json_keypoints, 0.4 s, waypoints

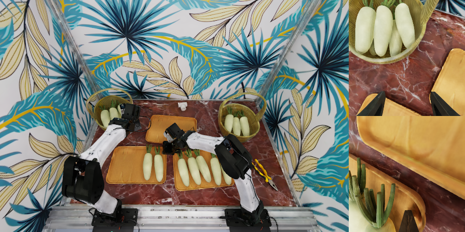R 316 93 19, 4 57 -82, 23 -81 -54, 0. L 409 278 156, 58 26 -78, 39 -92 -1, 62. Camera -100 37 889, 62 0 -79, 0 -100 1
{"right": {"points": [311.4, 25.3, 117.8, 314.0, 101.3, 24.4, 318.5, 85.2, 13.6]}, "left": {"points": [339.7, 247.8, 248.8, 424.8, 240.9, 155.1, 392.6, 316.1, 156.0]}}

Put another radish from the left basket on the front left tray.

{"right": {"points": [305.8, 19.8, 100.5, 304.3, 86.4, 0.1, 308.1, 69.2, -9.3]}, "left": {"points": [413.8, 274.5, 265.6, 501.3, 279.0, 174.1, 460.0, 349.6, 174.6]}}
